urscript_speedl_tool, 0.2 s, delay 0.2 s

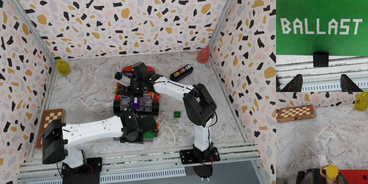R -121 752 494, -87 50 2, 4 3 100, 36. L -39 792 245, -1 99 14, 100 1 -4, 56. Camera 910, -1 84 54, 100 2 0

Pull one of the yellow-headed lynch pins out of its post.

speedl(in_tool([0.001, 0.000, -0.003, 0.00, 0.00, 0.00]), a=5) # right
rq_move(159) # right
speedl(in_tool([0.000, 0.000, 0.000, 0.00, 0.00, 0.00]), a=5) # left
rq_move(103) # left
